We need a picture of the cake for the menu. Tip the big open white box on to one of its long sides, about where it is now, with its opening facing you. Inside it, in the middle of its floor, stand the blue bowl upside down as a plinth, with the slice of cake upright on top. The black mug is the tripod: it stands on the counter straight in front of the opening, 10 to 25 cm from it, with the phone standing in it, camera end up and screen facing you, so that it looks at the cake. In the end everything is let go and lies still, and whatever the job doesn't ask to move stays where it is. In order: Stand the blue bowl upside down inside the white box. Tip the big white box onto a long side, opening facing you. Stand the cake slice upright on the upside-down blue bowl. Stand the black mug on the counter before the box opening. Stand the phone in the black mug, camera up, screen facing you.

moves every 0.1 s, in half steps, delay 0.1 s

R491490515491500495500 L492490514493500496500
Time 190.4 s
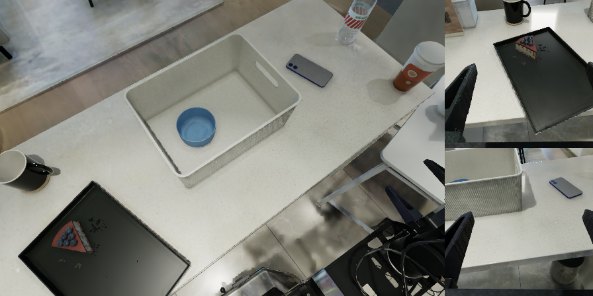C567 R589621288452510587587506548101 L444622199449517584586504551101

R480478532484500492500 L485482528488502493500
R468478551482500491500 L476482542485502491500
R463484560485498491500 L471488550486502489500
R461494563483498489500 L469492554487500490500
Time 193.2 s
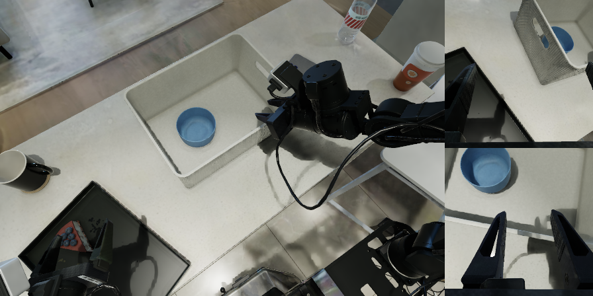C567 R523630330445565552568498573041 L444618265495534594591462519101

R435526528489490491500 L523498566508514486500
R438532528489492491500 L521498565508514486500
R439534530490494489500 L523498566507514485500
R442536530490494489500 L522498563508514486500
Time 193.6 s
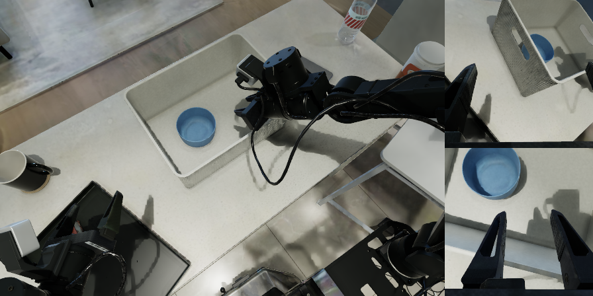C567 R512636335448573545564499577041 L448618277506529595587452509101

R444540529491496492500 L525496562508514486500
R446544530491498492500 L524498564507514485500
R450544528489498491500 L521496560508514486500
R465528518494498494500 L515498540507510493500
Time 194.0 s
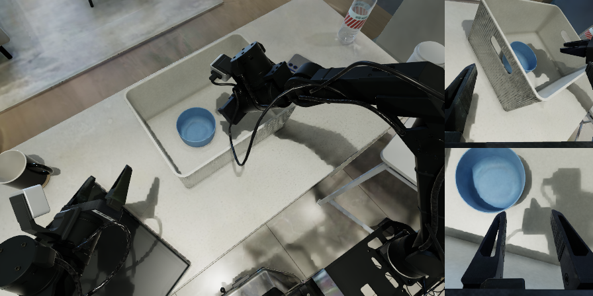C567 R503645342454580539562498578041 L452618289517524596582443499101

R472520515495498497500 L513498532504508493500
R475518513495498497500 L516496531505508491500
R473518514497500498500 L515496528504508493500
R479520511495500497500 L514500523503506495500
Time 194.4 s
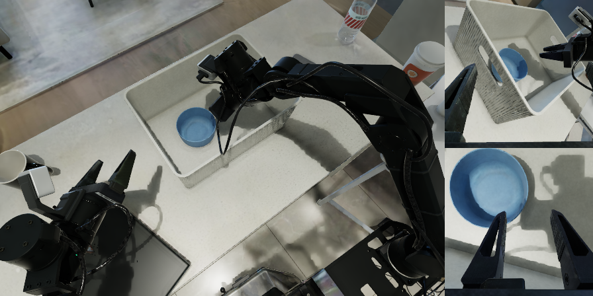C567 R498650345457583536562499579041 L453617296523520595579439494101

R483516508497500498500 L512496519503506495500
R486510508498500499500 L511498516503506495500
R487508506497500498500 L510498514502504497500
R487508506 L510498514502504497500
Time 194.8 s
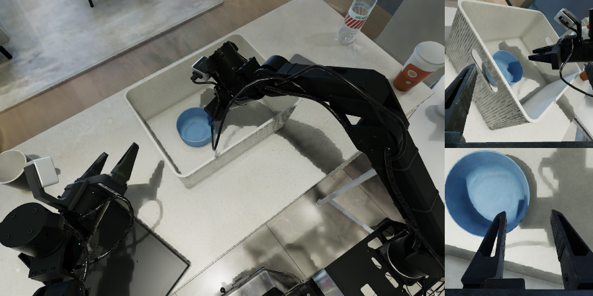C567 R495653347459585534562499579041 L454618300526518595577437491101

R487508506498500499500 L511496512502504497500
R488510504 L510498514502504497500
R492506502 L509498508
R494502499 L508498503
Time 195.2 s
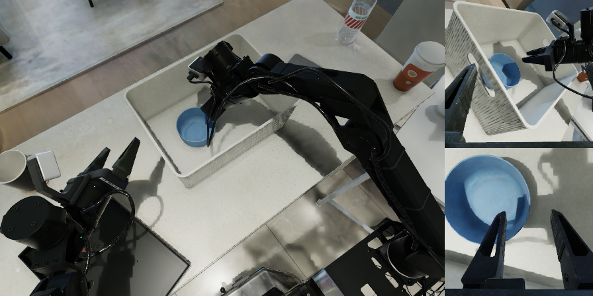C567 R494655348460586533562499579041 L455617302527516595576436490101

R497498498 L507498500
R497498498 L507496500
R497498498 L507496500
R497498498 L507496500
R497498498 L506498499
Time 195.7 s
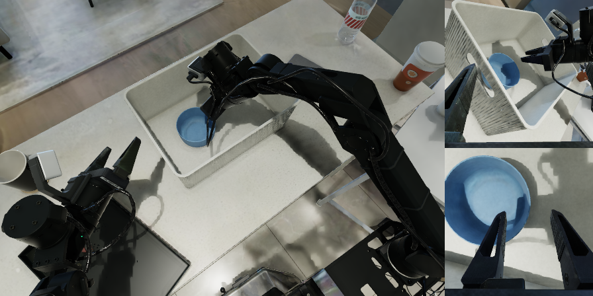C567 R493655348460585533562499579041 L455618302528516595575435489101

L503498499
hold
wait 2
R492522509
R485544517
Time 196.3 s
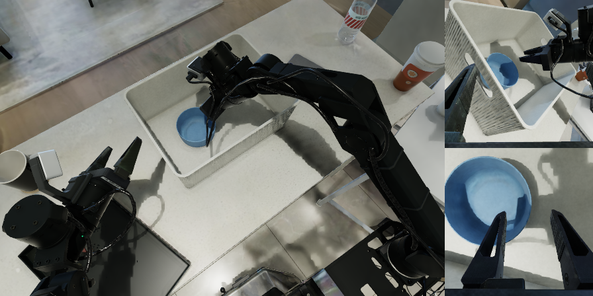C567 R493655348459585533561499579041 L456617302528516595575435489101

R490540513
R495538509
R495532509
R495530511
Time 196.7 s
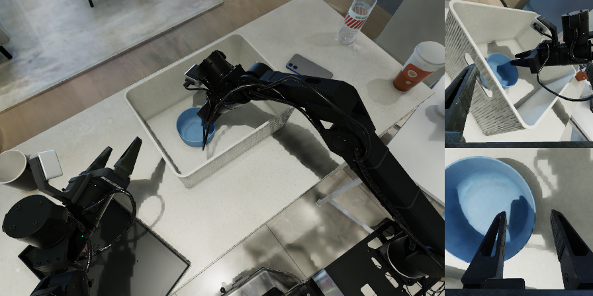C567 R491663349460586532561499579041 L456617302528516595575435489101

R500526507
R502528504
R501520506
R501518506
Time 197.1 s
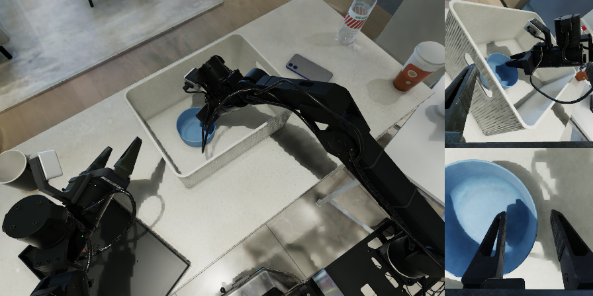C567 R490668350460585533561499579041 L456617302528516595575435489101

R502518504
R502518504
R504518505
R502516504
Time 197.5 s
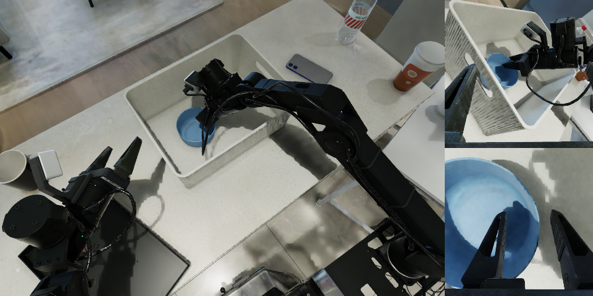C567 R489671351459585533562499579041 L456617302528516595575435489101

R503510502
R503504502
R502502504
R502500504
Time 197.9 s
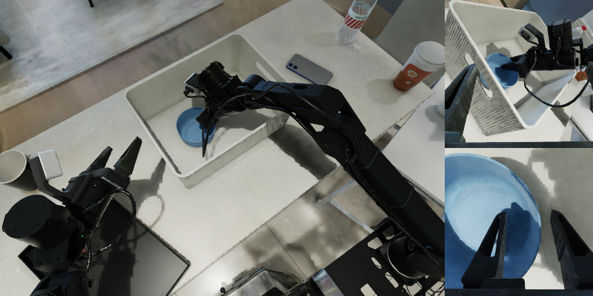C567 R489672351460586533562499579041 L456617302528516595575435489101

R502500504
R502500504
R502500504
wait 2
R500500500498500499460
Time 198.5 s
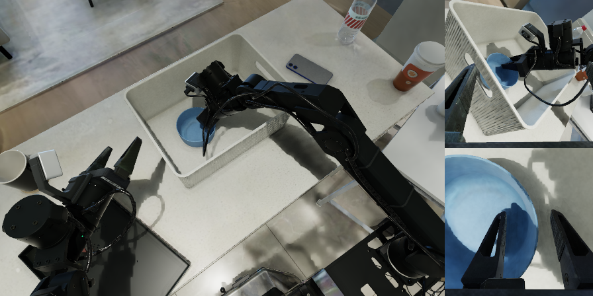C567 R490672351460585533562499579041 L456617302528516595575435489101

R500500500498500499460
R500500500500500500475
R500500500500500500495
hold
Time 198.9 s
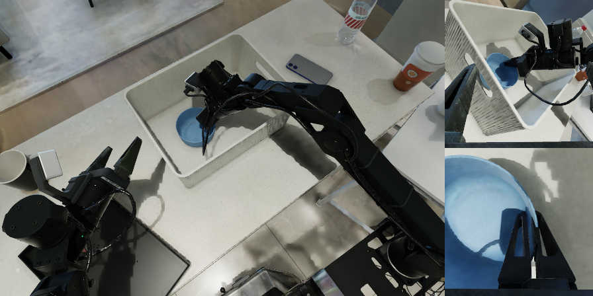C567 R489672351459585532561500579005 L456617302528516595575435489101

hold
hold
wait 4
R503476499499502509496 L511500509499504497489
R504452498498504518496 L520502517499506497489
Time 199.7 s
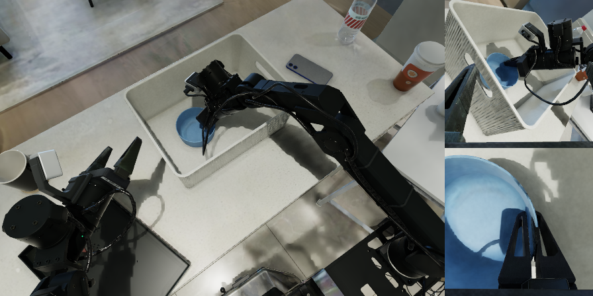C567 R489672351459585532562500579005 L456617302529516594575435488099

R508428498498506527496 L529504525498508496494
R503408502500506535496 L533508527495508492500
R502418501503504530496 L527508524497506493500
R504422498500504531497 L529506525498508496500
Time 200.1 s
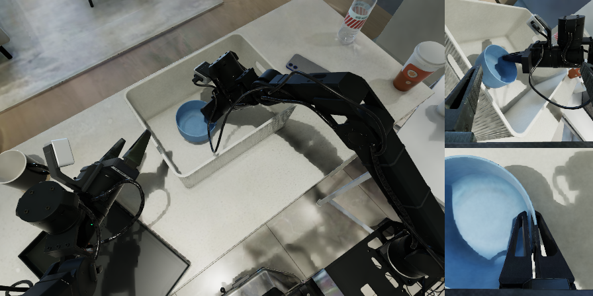C567 R491661351447578533564511576003 L461617307534515593572432485090

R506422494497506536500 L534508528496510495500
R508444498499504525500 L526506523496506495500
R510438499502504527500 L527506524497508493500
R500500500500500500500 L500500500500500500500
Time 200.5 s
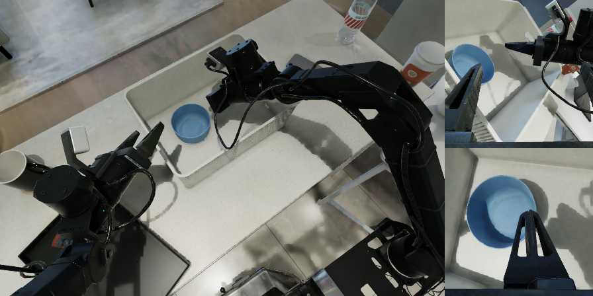C567 R492649351434567535563524573000 L467618311540516591568429482090

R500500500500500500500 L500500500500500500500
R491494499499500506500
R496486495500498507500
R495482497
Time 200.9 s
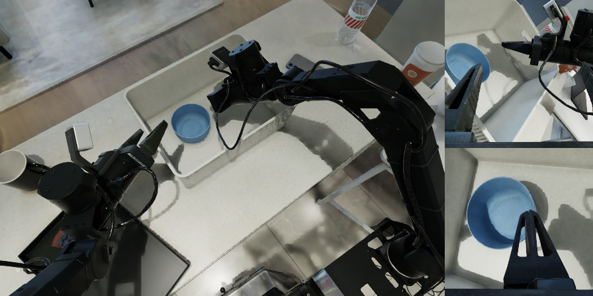C567 R493650351434567535564525572000 L468618312541515590568429482090

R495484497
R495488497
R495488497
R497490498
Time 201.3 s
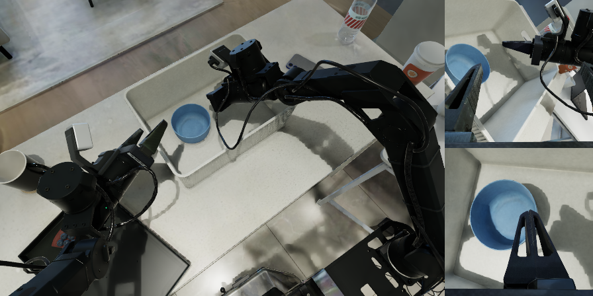C567 R492649351433566535564526573000 L468618312541515590568429481090

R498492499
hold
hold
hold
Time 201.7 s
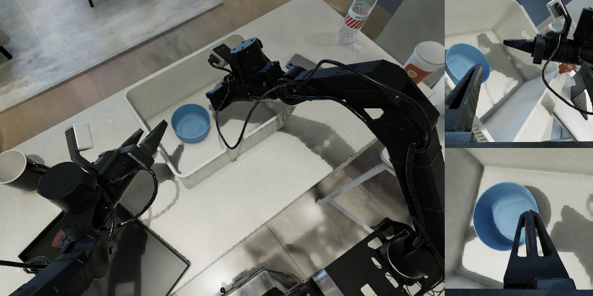C567 R492648351432565535563526573000 L468618312541515590568429482090

R494512501501498491540
R488524504503496483540
R480538509506494478529
R475550506506492471509
R475554506506492471500
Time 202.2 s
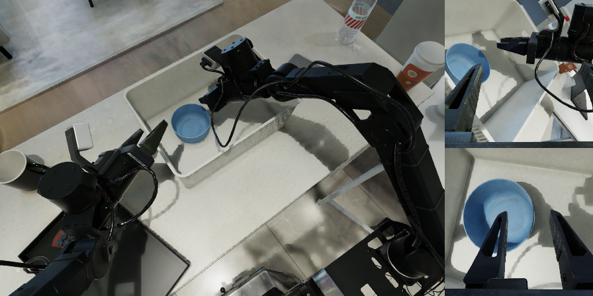C567 R490652352440572535564517575039 L468618312541515590568429482090

R474550508507492474500
R481546507504496482500
R488540504502498489500
R493534503501498494500
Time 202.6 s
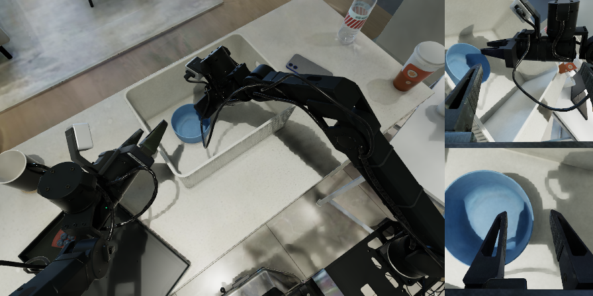C567 R487662353450579535562505578039 L468618312541515590568429482090

R496520502
R497516501
R496516502502500497500
R497520501
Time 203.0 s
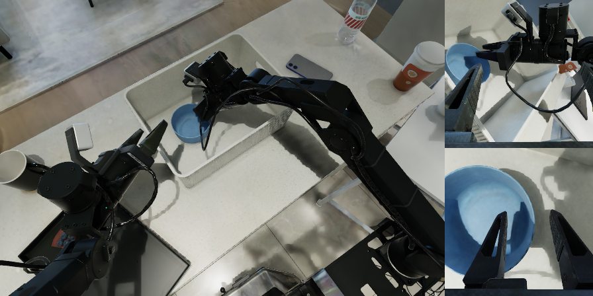C567 R486665354451580535562503578039 L468618312541515590568429482090

R497522498
R498520499500498496500
R497520501
R497516501
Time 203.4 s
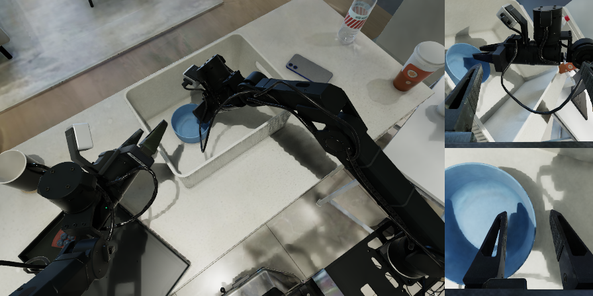C567 R486668354452581535562502579039 L468618312541515590568429482090

R500510500
R500504500
hold
hold
R500502500503500499461
